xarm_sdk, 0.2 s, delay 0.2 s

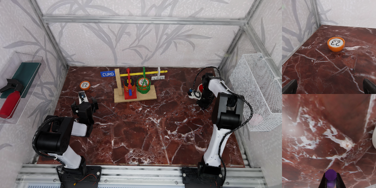R 386 -379 37, -5 -14 -99, 74 -67 5, 14. L 380 348 96, 87 39 -30, 37 -92 -11, 96. Camera -146 6 945, 57 0 -82, 2 -100 1
right.set_servo_cartesian([385.6, -378.9, 36.7, 176.9, 7.9, 47.7])
right.set_gripper_position(125)
left.set_servo_cartesian([379.7, 348.4, 96.1, -160.3, -71.1, 3.2])
left.set_gripper_position(850)

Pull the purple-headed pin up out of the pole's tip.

right.set_servo_cartesian([368.7, -382.4, 16.0, 180.1, 10.3, 48.1])
right.set_gripper_position(0)
